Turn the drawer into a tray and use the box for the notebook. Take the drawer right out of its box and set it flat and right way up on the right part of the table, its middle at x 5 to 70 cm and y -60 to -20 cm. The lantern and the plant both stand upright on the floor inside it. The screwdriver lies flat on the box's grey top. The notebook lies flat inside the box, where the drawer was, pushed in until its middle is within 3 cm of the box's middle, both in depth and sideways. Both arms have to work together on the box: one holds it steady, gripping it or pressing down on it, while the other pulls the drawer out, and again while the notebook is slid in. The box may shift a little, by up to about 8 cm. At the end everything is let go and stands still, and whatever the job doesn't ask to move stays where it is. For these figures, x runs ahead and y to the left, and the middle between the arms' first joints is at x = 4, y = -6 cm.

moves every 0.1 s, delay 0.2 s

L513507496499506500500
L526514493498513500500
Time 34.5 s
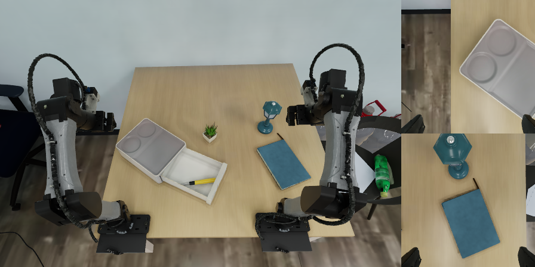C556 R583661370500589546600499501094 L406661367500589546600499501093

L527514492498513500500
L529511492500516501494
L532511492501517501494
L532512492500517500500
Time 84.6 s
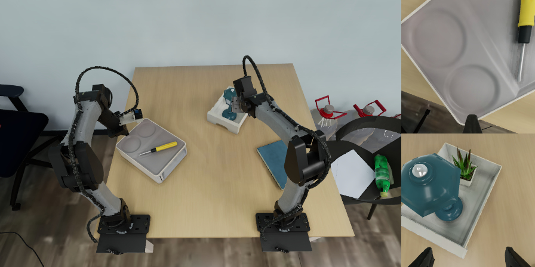C556 R543689411507575565600498491069 L417694379522597512537504407000

R526513485493492500483
R531519480491491499491
R527515485493493499500
R526515484493492499483
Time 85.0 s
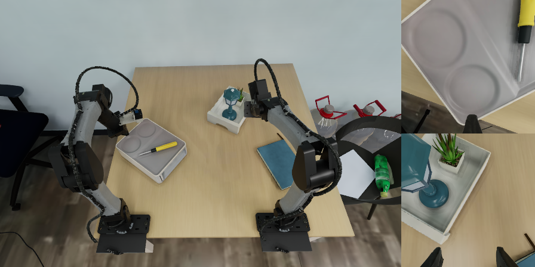C556 R553691406504579561600498497052 L417694379522597512537504407000

R527516482492491499483
R532518478491490499491
R527515482492492499500
R525515481492491499483
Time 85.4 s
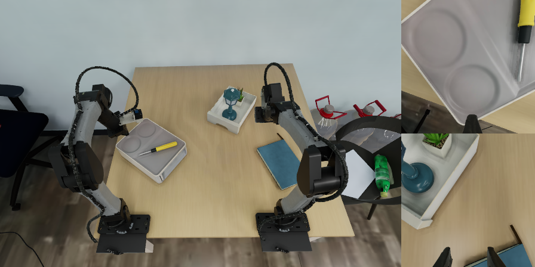C556 R563695401501583556600497502035 L417694379522597512537504407000

R526517480492490499483
R531520476490490499491
R526517480492492500500
R524516480491491500487
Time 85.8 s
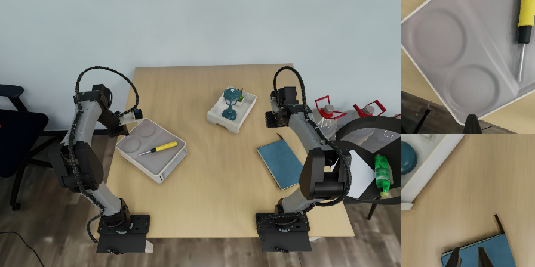C556 R574698395499586551600496508019 L417694379522597512537504407000

R524517478491490500487
R529519476490490499500
R524518478491492500505
R523518478491491500500
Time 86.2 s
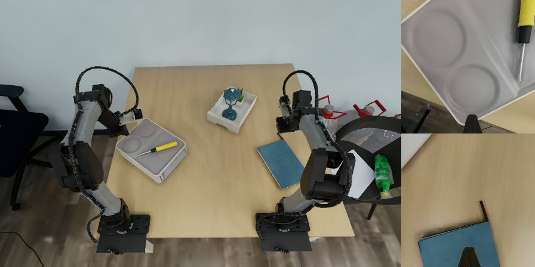C556 R584701390498589546599495514001 L417694379522597512537504407000

R524520477490490500496
R529523475489489500500
R522523478490491501500
R520529479489491501500
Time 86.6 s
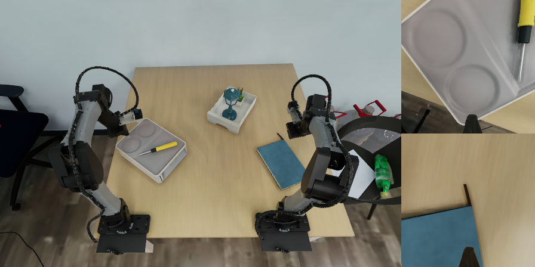C556 R594704384498591541598493520000 L417694379522597512537504407000

R520533479489490501500
R522536477488491502500
R519533479489493502500
R511531484491493503500
